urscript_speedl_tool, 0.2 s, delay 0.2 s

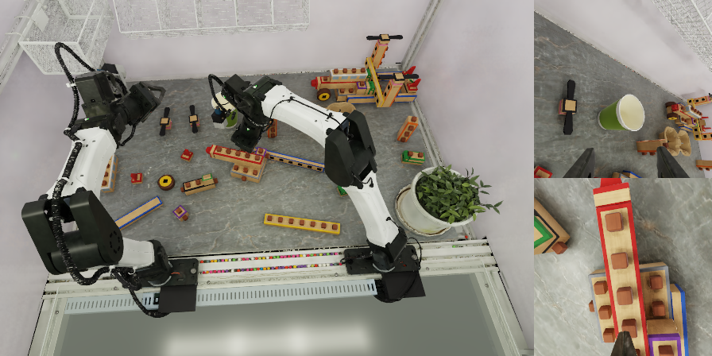R -85 734 493, -28 96 1, 42 11 90, 0. L -309 587 565, 33 45 83, 72 -69 8, 45. Camera 844, -2 88 47, 100 2 0

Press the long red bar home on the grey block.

speedl(in_tool([-0.004, 0.000, 0.005, -0.01, 0.01, 0.00]), a=5) # right
rq_move(255) # right
speedl(in_tool([0.000, 0.000, 0.000, 0.00, 0.00, 0.00]), a=5) # left
rq_move(128) # left
